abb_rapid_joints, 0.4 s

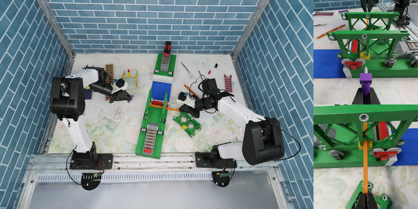R joints 12 74 42 -35 -41 -57, 236 -140 116, 13 71 -69, 98 -21 -3, 5. L joints -4 112 73 -67 67 107, 295 129 136, -17 -91 -38, -98 18 0, 9. Camera -171 13 890, 49 -3 -87, -1 -100 2
T_ROB_R: MoveAbsJ [11.9,74.4,41.6,-34.8,-41.3,-56.8], vmax, fine, tool0;
T_ROB_R: g_MoveTo 5.4;
T_ROB_L: MoveAbsJ [-3.7,111.6,72.9,-67.0,66.6,106.7], vmax, fine, tool0;
T_ROB_L: g_MoveTo 9.3;

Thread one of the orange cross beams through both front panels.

T_ROB_R: MoveAbsJ [11.8,74.6,42.0,-34.2,-41.1,-56.9], vmax, fine, tool0;
T_ROB_R: g_MoveTo 0.0;
T_ROB_L: g_MoveTo 0.0;
